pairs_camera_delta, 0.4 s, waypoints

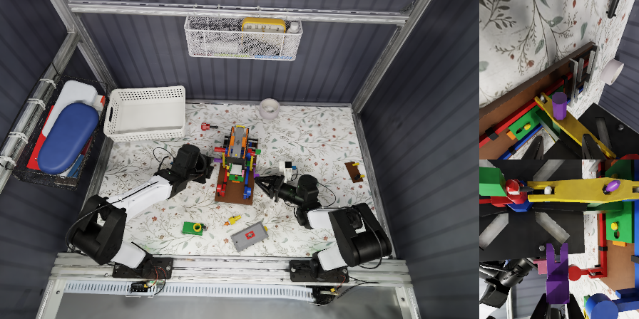R 69 77 937, -88 -34 35, 12 54 83, 15. L -110 14 987, 43 -22 88, 10 -95 -28, 34. Camera 981, 2 -48 -88

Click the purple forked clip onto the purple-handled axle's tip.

R: position x=+4 y=-12 z=+20 rotation rx=-21.0 ry=-4.2 rz=+8.9 grip=-15 | L: position x=-2 y=+1 z=+8 rotation rx=+0.3 ry=-1.0 rz=-0.7 grip=-1
